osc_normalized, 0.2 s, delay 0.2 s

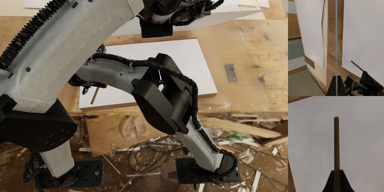R 333 140 87, 55 -14 -82, -24 -97 1, 9. L 337 -38 338, 68 -1 -73, -73 -7 -68, 3. Camera -26 -1 617, 46 -3 -89, -3 -100 2

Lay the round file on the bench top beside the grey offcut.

[0.000, -0.004, 0.000, 0.000, 0.000, 0.000, 1.00, 0.000, 0.000, 0.000, 0.000, 0.000, 0.000, 1.00]
